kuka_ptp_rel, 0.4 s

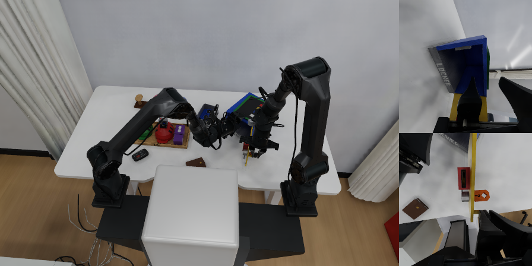R joints 27 108 -31 0 17 41, 201 -200 111, 1 1 -100, -21 -98 -1, 14. L joints -51 152 -76 -10 -57 -77, 375 -144 123, 69 -69 -24, 6 -27 96, 56. Camera -478 -11 983, 67 3 -74, 5 -100 0

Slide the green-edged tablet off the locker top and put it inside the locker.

R: GRIP(7.3)
L: PTP_REL {A1 0.37, A2 1.92, A3 -6.01, A4 -0.65, A5 4.31, A6 -2.73}
L: GRIP(56.3)
